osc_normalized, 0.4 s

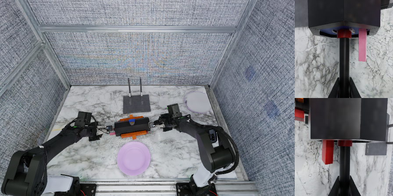R 368 -132 63, 44 50 -75, 81 15 57, 14. L 306 212 67, 45 -33 -83, -89 -16 -42, 14. Camera -126 -51 887, 65 -1 -76, -1 -100 1

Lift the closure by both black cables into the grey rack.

[0.056, -0.014, 0.328, 0.003, -0.007, -0.039, 1.00, 0.091, -0.005, 0.322, 0.001, 0.003, -0.034, 1.00]
